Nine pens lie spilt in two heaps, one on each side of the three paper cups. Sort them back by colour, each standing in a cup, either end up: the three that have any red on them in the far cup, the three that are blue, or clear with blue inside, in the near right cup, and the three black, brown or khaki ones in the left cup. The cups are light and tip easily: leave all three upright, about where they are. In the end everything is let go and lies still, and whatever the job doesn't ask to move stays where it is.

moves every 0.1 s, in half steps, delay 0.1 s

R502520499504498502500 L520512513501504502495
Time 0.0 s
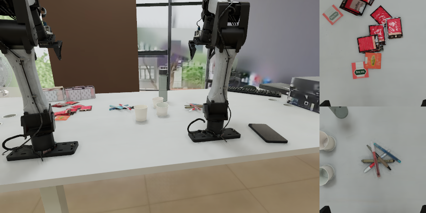C518 R553510479490588546598501519095 L377509448490588547599502517095

R504538499508494501500 L539524525501508502495
R504552499512492503500 L555536539498512501489
R504544505518490504500 L556534548501510502492
R500536513524488505500 L551534554504508502500
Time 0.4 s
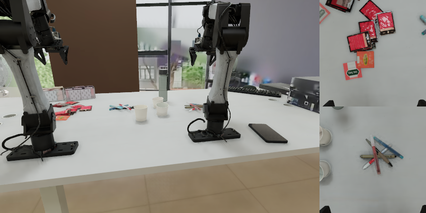C518 R554520476490589544598501520095 L386515451495590544600502508082

R496522518521488504500 L535528546503504500500
R496526518521488504483 L536530548503504500491
R499532518522486503483 L543528550504506502491
R501548512521486504490 L558534554504512502495
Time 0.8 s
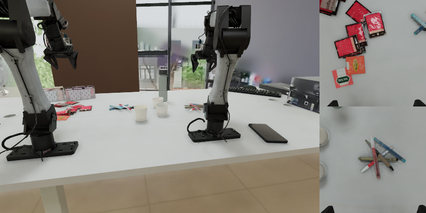C518 R555529477487587548597502523079 L394521457497590543600502502074

R498528511521488504500 L543524543506508501500
R497524515521488504478 L541524544506506501491
R496528518524486505479 L546526548506506501491
R498544514524486505489 L561534554503512500495
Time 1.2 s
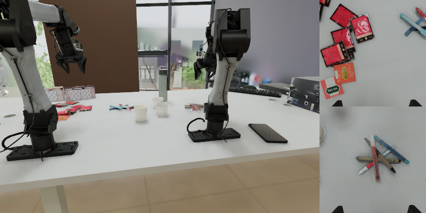C518 R556537476484584551596502527058 L402526463500590543600503495065

R497532512520488503500 L545528543503508500500
R496524518522486503485 L544526545503506500492
R496520521525484503485 L548524546506508501492
R499534516526484505492 L564530554504512499495
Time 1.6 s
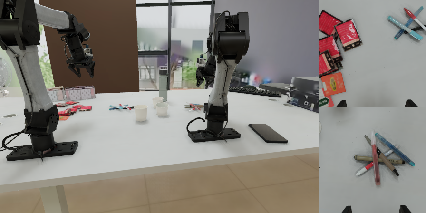C518 R557546476481582554595502530044 L411532468503591541599503487058

R495520514522486503500 L545524543504508499500
R493516518522486503494 L546514548507508500491
R494516522522484503494 L552506556510508497491
R496532518519484505500 L568506566512512496495
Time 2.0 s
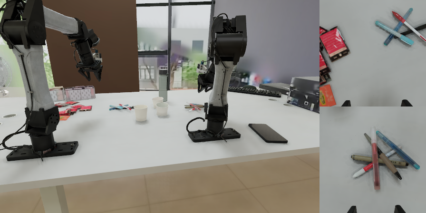C518 R557554476478579557594501534038 L419537473505591540598503481049

R494522515515488503500 L554498557512508496500
R492512516515488503500 L551498554512510496491
R491500517517488502500 L549496548511510494491
R492502513515490503500 L555500549509512496500
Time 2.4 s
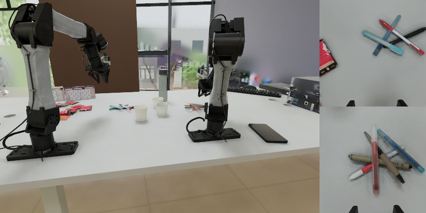C518 R558558477475576560593501537038 L426540480508591541597502475040

R493502510512492503500 L551504541506512495500
R494502509510492503500 L545500536506512495500
R493500508510492503500 L537494532506510495500
R493498508508492504500 L532490529508510497500
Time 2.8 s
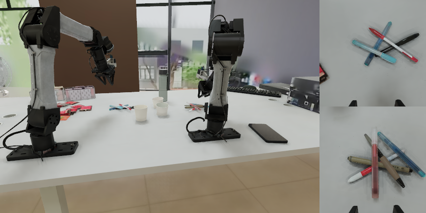C518 R558560478475575562592500539038 L432544484511591540596502471040

R494500505505494504500 L522494519505506496500
R495498504504496502500 L516498511503504498500
R497500502 L509502506
R498500501501500502500 L507506502499502498500
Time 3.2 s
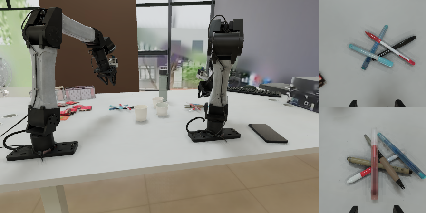C518 R558560478474574562592500539038 L433544485511591541595502469040

R500502500 L507512500
L506510498
L507510500
L508506501
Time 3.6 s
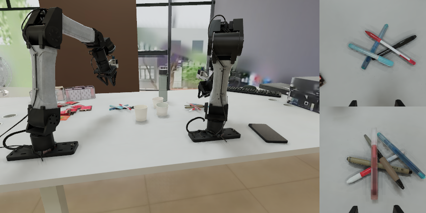C518 R558560478474574562592499539038 L433545484511591540595502469040

L507504502
L507504502
L508502504
R497498502 L508502504
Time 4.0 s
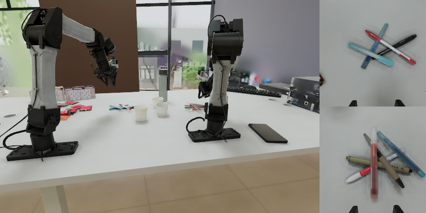C518 R558561478474574562592500539038 L433545484511591540595502469040

R496498501 L508502504
R496498501 L508502504
R497498500 L508502504
R497498500 L508502504
R497498500 L507502502
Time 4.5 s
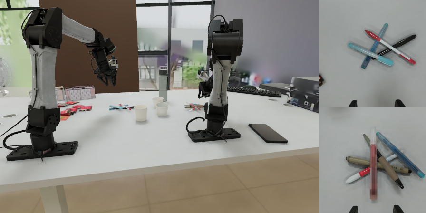C518 R558561478475574562592499539038 L433545484512591540595501469040

R496498501 L507502502
R494498499 L504502502
R496498501 L504504502
R496498501 L503504500
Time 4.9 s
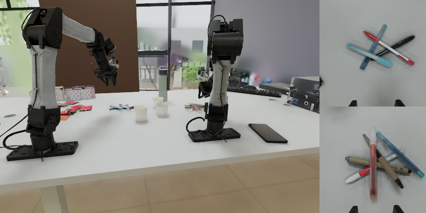C518 R558561478474574562592499539038 L434545484512591540595501469040

R496498501 L503504500
R494498499
R494498499
R494498499 L503504500
R497498500
R497498500
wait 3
R488518511 L504500512501490502500
R481536525503498500500 L508498524503482500500
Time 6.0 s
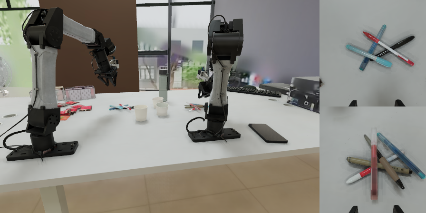C518 R558561478474574562592500539038 L435545484512591540595501469040

R478560534 L513506530498470501500
R485570544504504499500 L515508533498462501500
R499542541508508497500 L507500525498468501500
R505524544511508494500 L503504518497462502500
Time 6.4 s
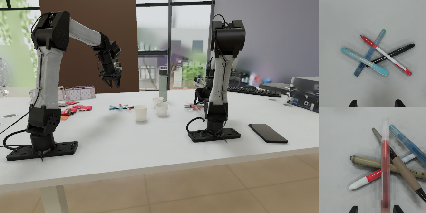C518 R553573480470576558591504542038 L439550489508592539598500479040

R505514544512508493500 L501504517496456501500
R505520534509506496500 L503504520494450502500
R506524518505506496500 L502508516491448502500
R510516513505506496500 L497506510491446502500
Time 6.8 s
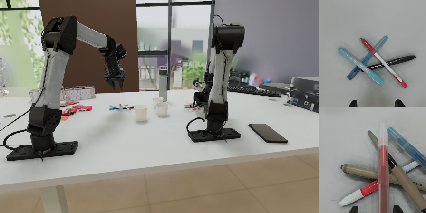C518 R553577484471574561591502541038 L442552492502593537600499497040

R510512513506506495500 L491504504491444504500
R508510511504506495500 L488500501491444504494
R508512507502506496500 L487500500491444504494
R508508507502504496500 L482502493489444506500
